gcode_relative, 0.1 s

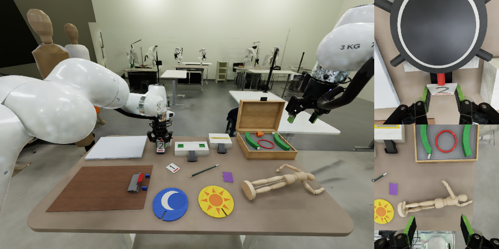R 431 -425 304, 18 0 -98, 2 -100 0, 76. L 622 158 39, -5 -1 -100, 3 -100 1, 43. Camera -87 5 555, 89 0 -46, 1 -100 1

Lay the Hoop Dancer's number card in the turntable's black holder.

T1 G91 G1 X0.0 Y0.0 Z0.0 A0.0 B0.0 C0.0 S75.7
T2 G91 G1 X0.2 Y0.0 Z-2.6 A0.0 B0.0 C0.0 S3.7
